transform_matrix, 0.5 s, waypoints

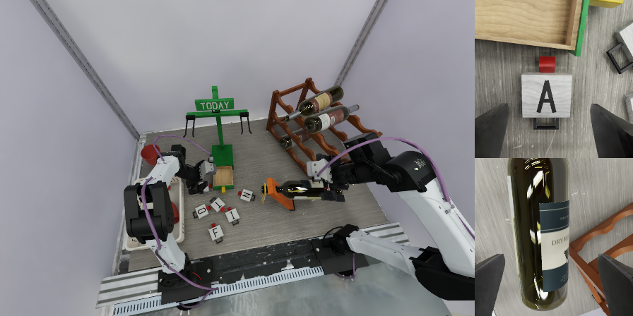R 186 -210 263, 32 47 -82, 95 -18 27, 87. L 350 215 47, -1 -58 -81, -100 -1 2, 74. Camera -27 107 824, 53 -8 -84, -17 -99 -1
right matrix: 0.024 0.947 0.319 0.186 0.866 -0.180 0.468 -0.210 0.500 0.265 -0.824 0.263; gripper: 0.087
left matrix: 0.018 -1.000 -0.011 0.350 -0.814 -0.008 -0.580 0.215 0.580 0.020 -0.814 0.047; gripper: 0.074

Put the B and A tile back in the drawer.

right matrix: 0.025 0.948 0.319 0.186 0.865 -0.180 0.468 -0.210 0.500 0.264 -0.825 0.263; gripper: 0.088
left matrix: 0.006 -1.000 -0.006 0.352 -0.818 -0.002 -0.575 0.218 0.575 0.008 -0.818 0.018
